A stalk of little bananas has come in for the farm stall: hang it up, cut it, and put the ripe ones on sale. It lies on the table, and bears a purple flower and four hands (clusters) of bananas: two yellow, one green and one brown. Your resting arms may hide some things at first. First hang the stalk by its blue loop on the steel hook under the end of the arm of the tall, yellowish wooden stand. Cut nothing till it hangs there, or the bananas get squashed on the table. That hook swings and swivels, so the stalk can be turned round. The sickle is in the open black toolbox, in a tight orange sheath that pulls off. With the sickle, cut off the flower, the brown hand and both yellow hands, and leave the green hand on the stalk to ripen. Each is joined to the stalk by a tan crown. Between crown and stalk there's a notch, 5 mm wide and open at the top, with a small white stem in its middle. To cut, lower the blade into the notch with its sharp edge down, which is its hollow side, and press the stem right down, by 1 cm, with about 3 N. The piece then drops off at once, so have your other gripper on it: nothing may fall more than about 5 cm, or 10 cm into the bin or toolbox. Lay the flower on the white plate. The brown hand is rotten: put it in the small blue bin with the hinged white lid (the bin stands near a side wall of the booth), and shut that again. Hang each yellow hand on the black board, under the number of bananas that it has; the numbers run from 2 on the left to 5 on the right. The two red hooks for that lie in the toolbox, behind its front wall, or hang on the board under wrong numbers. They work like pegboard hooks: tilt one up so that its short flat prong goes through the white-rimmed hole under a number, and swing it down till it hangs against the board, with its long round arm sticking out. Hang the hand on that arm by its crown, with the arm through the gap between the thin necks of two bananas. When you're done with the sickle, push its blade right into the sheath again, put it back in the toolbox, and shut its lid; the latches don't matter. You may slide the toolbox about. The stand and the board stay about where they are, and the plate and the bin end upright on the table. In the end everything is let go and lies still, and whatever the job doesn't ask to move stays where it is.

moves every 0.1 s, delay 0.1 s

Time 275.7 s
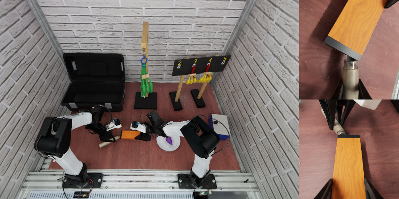C552 R482716348422563503505501600051 L449721340554582484540458418022

R502516497500500500528 L501506498500499499522
R502511496500499500524 L501503496500500498519
R497503494502494504500 L502503494501504497500
R494499493502492505500 L501503494503506498500
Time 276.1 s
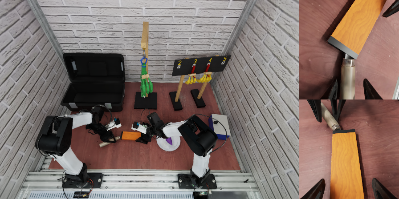C552 R484721349426567508513503599077 L449722341555582485545456422043

R493498492503491506500 L501503494503506498500
R508480491503491506500 L501503494503506498500
R523460492503491506500 L501503494503506498500
R537443492501497504500 L500497494509506510500
